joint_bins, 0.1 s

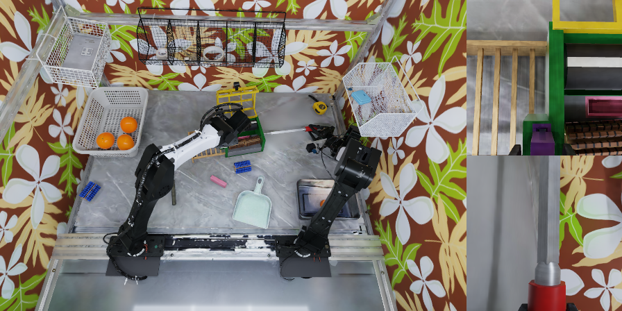R joints -29 126 66 30 -66 -112, 490 -391 73, 74 64 -20, 23 4 97, 24. L joints -45 126 111 -55 -26 -52, 408 -1 111, 53 10 -85, 18 -98 0, 26. Camera -161 -26 981, 49 -2 -87, 0 -100 2

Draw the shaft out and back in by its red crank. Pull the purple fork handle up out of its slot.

128 128 129 125 128 125 50 128 126 130 126 127 128 128
